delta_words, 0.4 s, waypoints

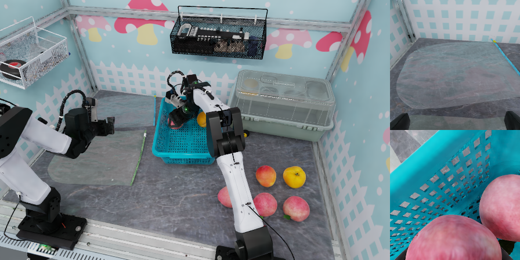R -81 675 763, -52 82 23, 62 17 77, 66. L -378 625 724, 4 31 95, 100 1 -4, 94. Camera 744, 0 69 73, 100 0 0

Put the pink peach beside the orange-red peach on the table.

R right 25 up 97 near 84 cw 14 close 3 L tipaway 0
